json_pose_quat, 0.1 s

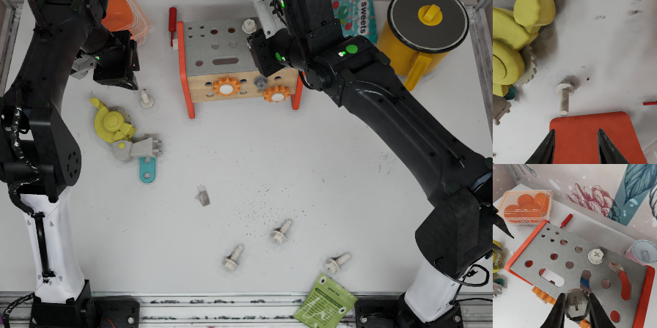R 471 -17 234, 61 46 -64, 57 -82 -4, 22. L 475 237 96, 4 -24 -97, 100 -2 5, 40. Camera 12 10 876, 33 -1 -94, 0 -100 1
{"right": {"position": [0.471, -0.017, 0.234], "rotation": [0.145, -0.867, -0.262, -0.398], "gripper": 0.022}, "left": {"position": [0.475, 0.237, 0.096], "rotation": [0.101, 0.712, 0.692, -0.071], "gripper": 0.040}}

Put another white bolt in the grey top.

{"right": {"position": [0.487, -0.007, 0.249], "rotation": [0.143, -0.847, -0.263, -0.439], "gripper": 0.000}, "left": {"position": [0.462, 0.237, 0.099], "rotation": [0.090, 0.702, 0.700, -0.094]}}
